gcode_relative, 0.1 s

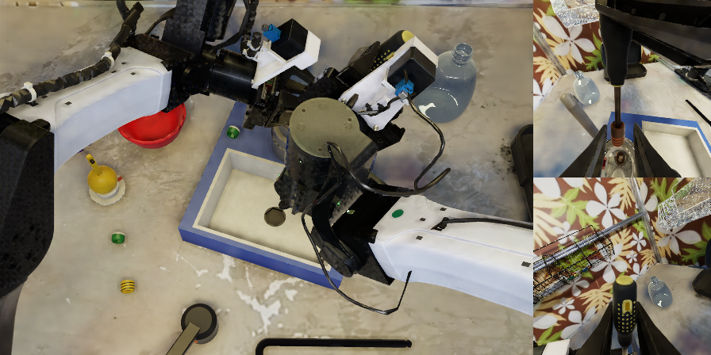R 389 -128 257, 87 -50 1, -44 -78 -45, 27. L 407 -70 157, -14 -95 -28, -98 17 -8, 34. Camera 4 0 696, 48 0 -88, 0 -100 0

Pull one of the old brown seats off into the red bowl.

T1 G91 G1 X0.0 Y0.0 Z0.0 A0.0 B0.0 C0.0 S0.0
T2 G91 G1 X0.1 Y0.0 Z0.4 A0.0 B0.0 C0.0 S34.1
